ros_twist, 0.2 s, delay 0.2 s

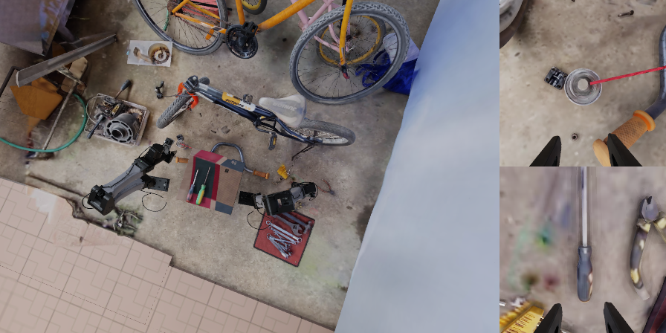R 98 -579 78, -2 -16 -99, -100 6 1, 41. L 220 233 156, 51 -22 -83, -39 -92 0, 45. Camera 99 -269 1445, 8 1 -100, 17 -99 1

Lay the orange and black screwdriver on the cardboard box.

right_twist: {linear: {x: -0.011, y: -0.017, z: -0.061}, angular: {x: -0.01, y: -0.01, z: 0.00}}
right_gripper: {position: 0.041}
left_twist: {linear: {x: 0.000, y: 0.000, z: 0.000}, angular: {x: 0.00, y: 0.00, z: 0.00}}
left_gripper: {position: 0.046}
